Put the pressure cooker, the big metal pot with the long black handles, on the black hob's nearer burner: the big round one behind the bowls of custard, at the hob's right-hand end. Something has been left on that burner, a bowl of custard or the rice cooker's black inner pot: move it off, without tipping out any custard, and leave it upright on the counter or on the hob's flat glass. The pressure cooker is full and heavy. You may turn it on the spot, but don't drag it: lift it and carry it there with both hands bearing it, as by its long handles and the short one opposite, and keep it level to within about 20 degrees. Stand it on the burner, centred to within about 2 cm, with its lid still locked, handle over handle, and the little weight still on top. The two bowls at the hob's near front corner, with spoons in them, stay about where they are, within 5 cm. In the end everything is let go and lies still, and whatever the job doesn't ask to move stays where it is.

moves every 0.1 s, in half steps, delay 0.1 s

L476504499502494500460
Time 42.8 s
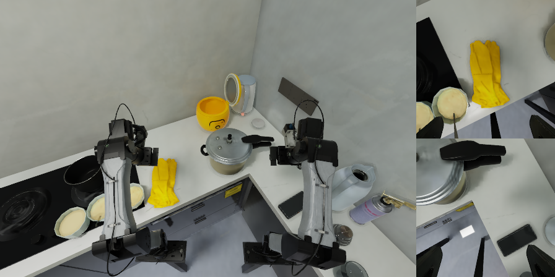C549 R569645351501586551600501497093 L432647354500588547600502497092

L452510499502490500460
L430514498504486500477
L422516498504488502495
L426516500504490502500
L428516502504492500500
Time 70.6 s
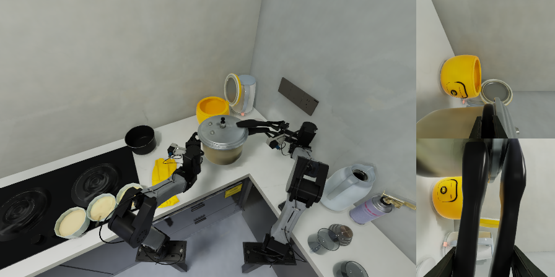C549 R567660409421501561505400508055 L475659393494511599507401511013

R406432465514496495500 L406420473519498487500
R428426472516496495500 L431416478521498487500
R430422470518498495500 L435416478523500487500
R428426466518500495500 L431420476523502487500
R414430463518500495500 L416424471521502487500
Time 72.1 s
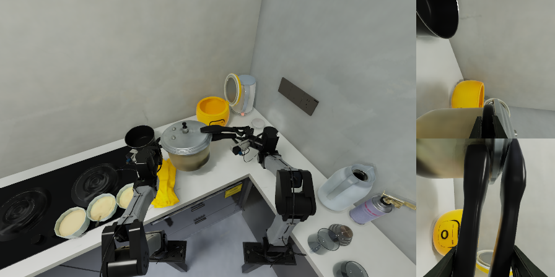C549 R522660400421506560502401513055 L430660387493515599500401515012

R440432473522502499500 L443416477526504499500
R424432472524502499500 L428416474526506499500
R447436477522502499500 L451416479526504501500
R449438477522504501500 L453416483526506501500
R445440477522504501500 L445416485526506503500
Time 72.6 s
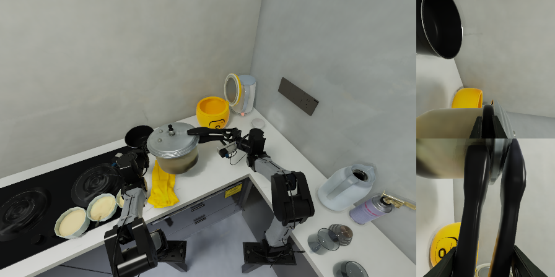C549 R508659397420506560501401512055 L416660383493514599497401514012

R426440474522504501500 L431418486526508503500
R449442481520504501500 L454418493524506505500
R453440483520506501500 L454414497522508505500
R447438483520506501500 L446406497524510507500
R427436478520506503500 L430404496524510507500
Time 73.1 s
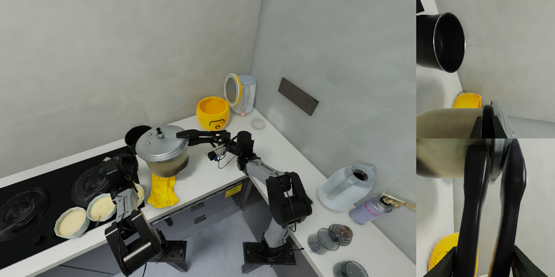C549 R495659394420507560500401512055 L402661379492514599494401513012

R449436485520504503500 L452402499525510509500
R449436487520504503500 L452398499525508511500
R441434489520504503500 L442396497525508511500
R421434486520502505500 L426396494525508511500
R440436493520502505500 L444396497525508511500
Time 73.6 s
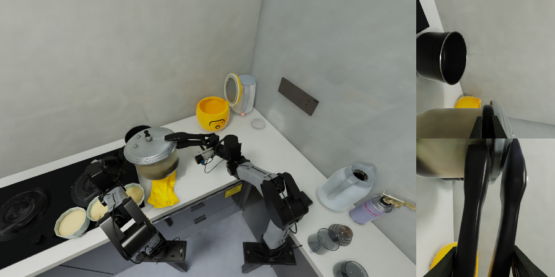C549 R481659389422507562499401511055 L389662377494513599493401513012

R440446495518500503500 L444404497523506511500
R434454498516502503500 L438414495521506509500
R418458495516502503500 L421418492519506509500
R438460497514502503500 L444418493517506509500
R440462497514502503500 L444420493517506511500
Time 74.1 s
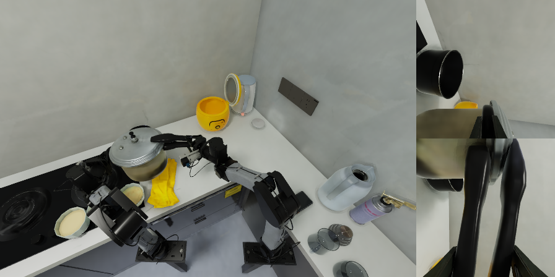C549 R467657386422506562499400508056 L374661375495510599493401509012

R434464498514502503500 L438422493517506511500
R418468495514504503500 L423426492517508511500
R438468497514502503500 L443426491515506511500
R438470497512502503500 L443426491515506511500
R434472498512504503500 L439426491515506511500
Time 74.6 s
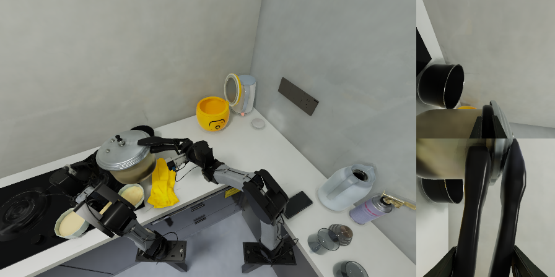C549 R453659383422506562498400507056 L360662373495508600492401508012

R418474495512504505500 L423428490515508511500
R438474497512504503500 L445428489513506511500
R440476497510504503500 L445430489513506511500
R436476500510504503500 L439430491513506511500
R420478494510504503500 L425432492511508511500
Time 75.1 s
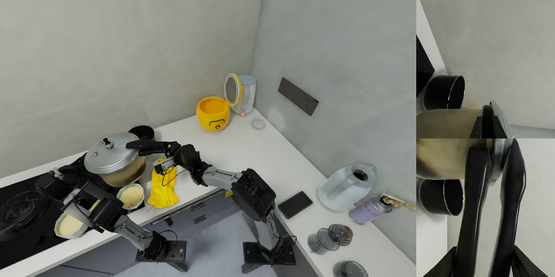C549 R440660380422505562499400506056 L346664371495507600492400506012

R438478495508502504500 L445434487511506511500
R438478495508504504500 L445434483509506512500
R434478498508504504500 L439434487509506510500
R420478494508504504500 L427434488509508512500
R442478497508504504500 L449434487509506512500
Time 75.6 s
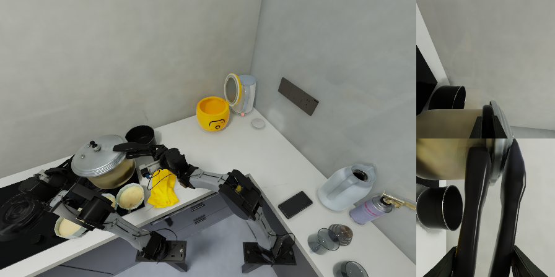C549 R425662378422504563499400505056 L332666369496505600492400505012

R442478495508504504500 L449434485509506510500
R434474498506504504500 L441430487509506510500
R422474496508504504500 L429426488509506512500
R442474495506504504500 L449426485507506512500
R448474495506504506500 L457424482507506512500
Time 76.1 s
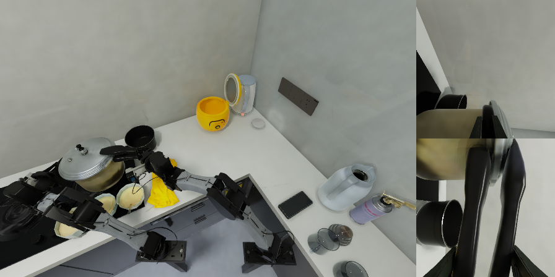C549 R410664375422504563498400504056 L317669367497504600492400504012

R452470499506504506500 L461420486507506512500
R454468503506504506500 L461416490507506514500
R460468500506504506500 L469418488507506512500
R468468500506504506500 L475418487507506512500
R480468503506504506500 L489416489507504512500
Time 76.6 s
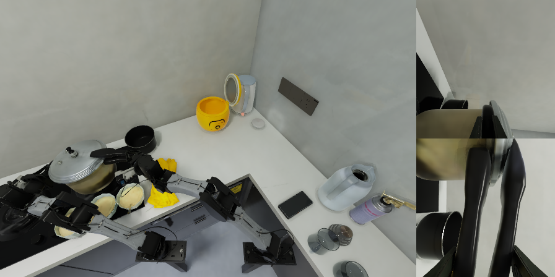C549 R400665373422505563497400504056 L307670365497504600491400504012

R484464505506504506500 L493416490507504512500
R486462507506504506500 L496412492507504512500
R484462507506504506500 L494410492507506514500
R484464505506504506500 L493412490507506512500
R484466503506504506500 L493414488507506512500
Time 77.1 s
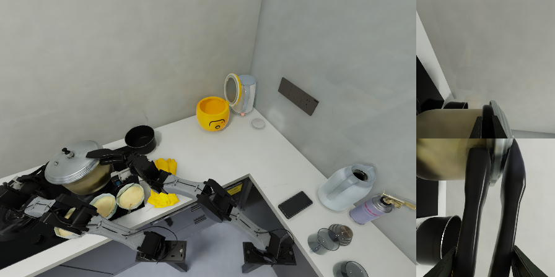C549 R396665372422505563497400504056 L303671365498504600491400503012

R486466503504504506500 L493414488505504512500
R492466504504504506500 L501414488505504512500
R498464506506504506500 L505412490507504514500
R500466508506502506500 L510410491507504514500
R502464508506504506500 L510410491507504514500
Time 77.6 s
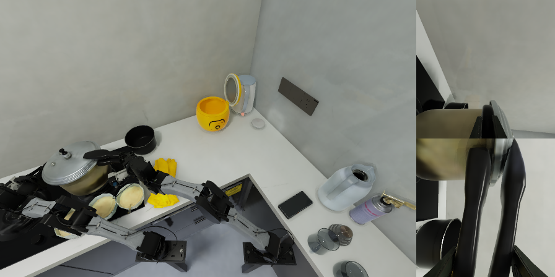C549 R394666372423505563497400504056 L300671365498504600491400503012

R502464508506504508500 L510410491505504514500
R502464508506504508500 L510410491505504514500
R502470508504504506500 L512418491505504514500
R504480508 L512438493505504510500
R504490508 L514454495502502506500
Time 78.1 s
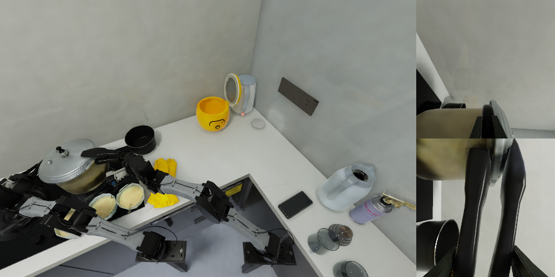C549 R393662371422502563499400502056 L300666364498502600494400502012

R504496508 L512460497502502506500
R504496508 L512462499502502506500
R504496506 L512462499
R502498502 L512464499
L510468499
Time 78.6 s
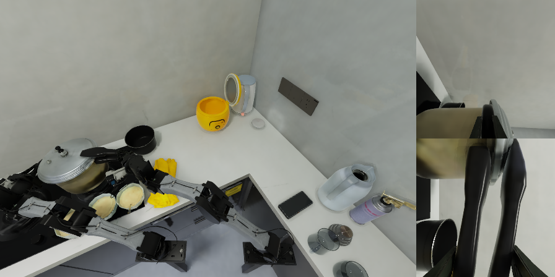C549 R393661372423501564499400501056 L300664364499502600494400501012

L510474499
R500508500 L508484502
R498512498 L506494504
R498514496 L506502504
R496512496500496496500 L504504504
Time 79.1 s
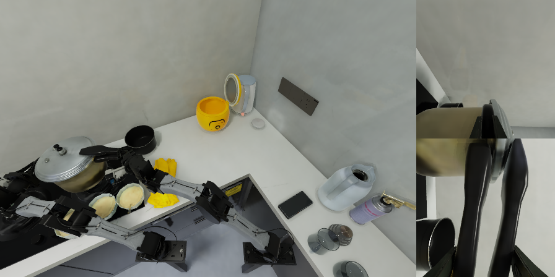C549 R394659372424499565502400501056 L301660363498501600497400501012

R496514496500496496500 L504506504
R496514496500496496500 L504506504
R498514496 L502506502
R498512496 L502506500
R498512496 L502506500
R498512496 L502506500
R498512498 L502504502
R498510496
R498508496
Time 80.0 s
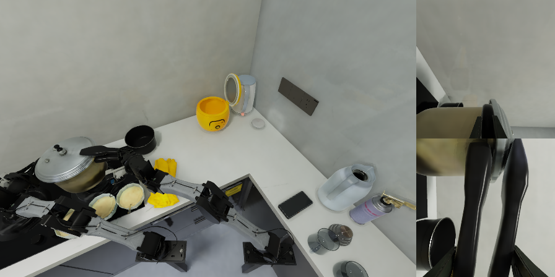C549 R394660372424500565501400501056 L301660363498501600497400501012

R498510498
R498506498
R500506498
R500504500
hold
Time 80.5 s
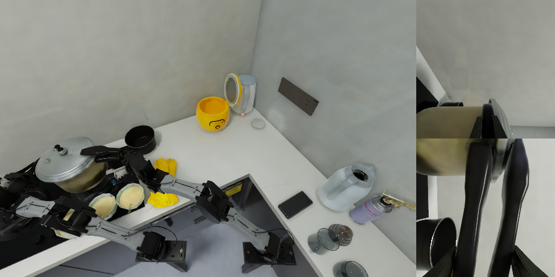C549 R394661373424500565501400501056 L301660363499501600496400501012

hold
hold
R500510498 L500512500
R500522498 L500524500
R502542498 L502544502
R502554498 L502554502
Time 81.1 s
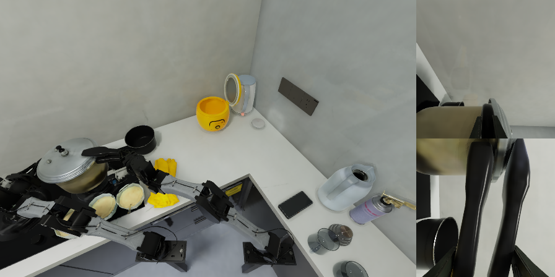C549 R394663373424500565501400502056 L301663363499501600496400501012

R502556498 L502558500
R502556500 L502556502
R500550500 L500550502
R498548500 L498550502
R496546500 L496548502
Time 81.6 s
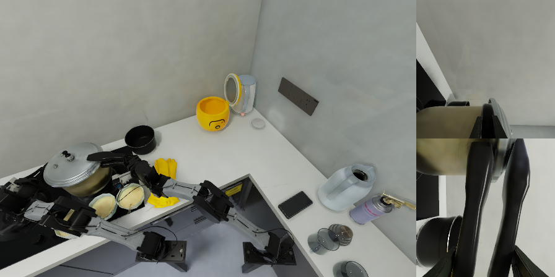C549 R396671373424500565501400501056 L302671362499500600497400500012

R494548500 L496550502
R494550500 L494554502
R494552500 L494558502
R494552500 L494560502
R494554498 L494564502
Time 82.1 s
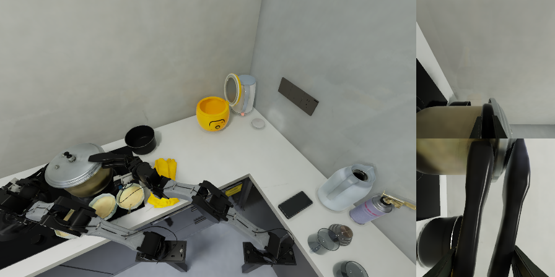C549 R396674373424499565502400500056 L303672362499500600498400500012

R494550498 L494564504
R492546498498498494500 L492560502498500494500
R492544498498498494500 L492560502498500494500
R492544498 L492558504498500494500
R492544496 L492558504498500494500
R492544496498498494500 L492558502498500494500
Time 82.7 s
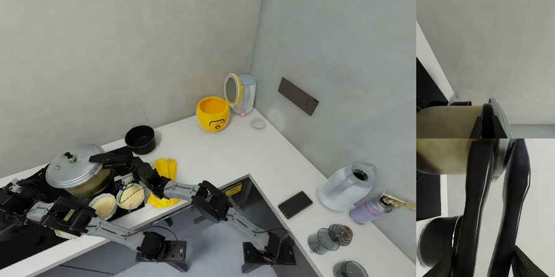C549 R396675373424498565503400500056 L303672362499500600499400500012

R492542496498498494514 L492554502498500494514
R494534496498498494512 L492550502498500492513
R496504496498500506517 L490548503497498490520
R500468498493502516511 L480554503497490486513
R504468504489504519518 L478560503495488482520
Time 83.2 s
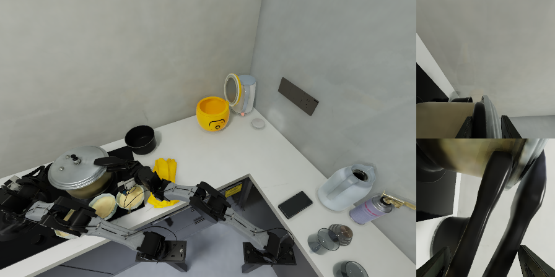C549 R394685372422505563491400496077 L305670362504499600505400498035

R506470508489506521513 L476562503495488480514
R509470510487508521506 L476564503495488480507
R509472510487508521500 L478566503495488482500
R506478508487506517500 L478566503495488482500
R506478508489506515500 L476566503495488482500
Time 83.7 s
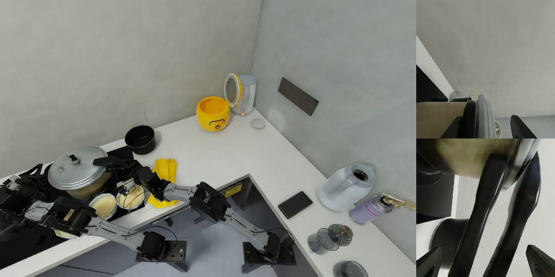C549 R394684371422503563493400497092 L305669362504499600505400498052

R504480508491504513500 L476566503495488482500
R504480506495504510500 L480562503497490486500
R502482504498502506500 L480558503497490488500
R502482502 L482558503497492486500
R500484502 L484556501497492488500
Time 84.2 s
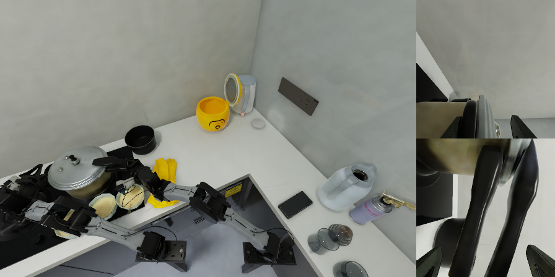C549 R395684372423502564498400502092 L304669363503499600503400499052

R500484502 L484554499497494488500
R500484500 L488550499497496488500
R500484500 L494542498497498490500
R500484500 L498532498498500492500
R500484500 L500522498
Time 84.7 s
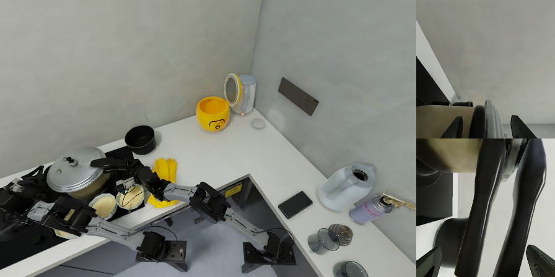C549 R395684372424502564498400502092 L303674363499500600499400500052

R500484498 L500512498
R500486498 L500508498
R500486500 L500504498
R500490500
R500494500
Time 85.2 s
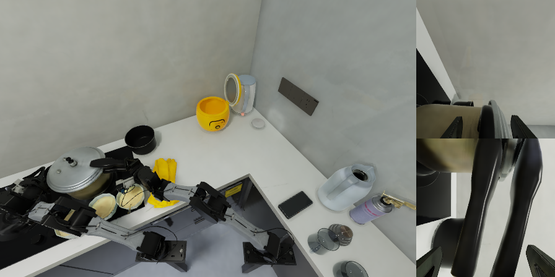C549 R395682372424502564499400501092 L303676363499501600497400501052

hold
hold
hold
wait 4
R517502487 L499500478
R539502476 L498500460
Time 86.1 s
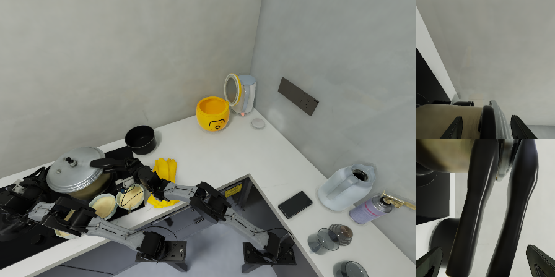C549 R395682372424501564499400501092 L303676363499501600497400501052

R560508465 L499496438
R562520460496500494500 L498484422
R554532463496500492500 L500472424502500508500
R556514461496500492500 L504440430503490510500
R564494456496500492500 L508408435501482510500
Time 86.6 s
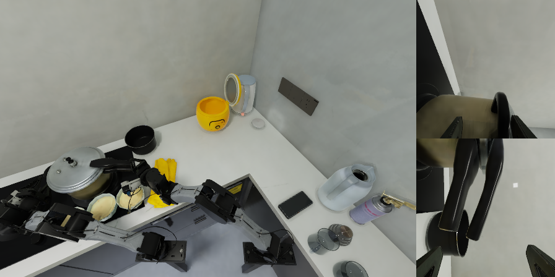C549 R406676366423497564502400499092 L301682352496502600493400501052

R546494467496500494500 L508398456501486512500
R525500481 L502392472503490520500
R510530491496502494500 L503416486503494518500
R506558494493502488500 L503442490503496512500
R504558494493502488500 L504448492500498508500
